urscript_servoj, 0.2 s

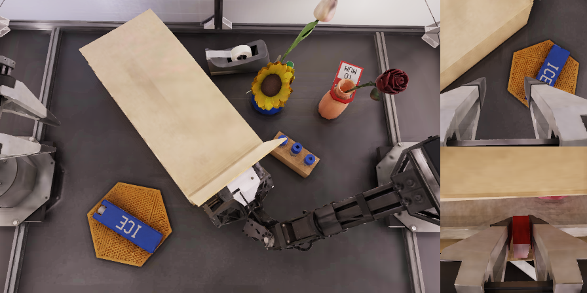R joints 19 29 25 -83 56 136, 13 -15 37, 67 51 -53, 60 -80 -1, 12. L joints 0 -44 24 1 75 -1, 1 225 342, 0 -58 -82, -100 0 -1, 32. Camera -148 -5 773, 30 0 -95, 1 -100 1
servoj([0.3341, 0.4976, 0.4410, -1.4447, 0.9696, 2.3728]) # right
rq_move(204) # right
servoj([-0.0080, -0.7756, 0.4247, 0.0200, 1.3103, -0.0133]) # left
rq_move(121) # left

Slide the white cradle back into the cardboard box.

servoj([0.3269, 0.5046, 0.4299, -1.4425, 0.9667, 2.3751]) # right
rq_move(235) # right
rq_move(120) # left
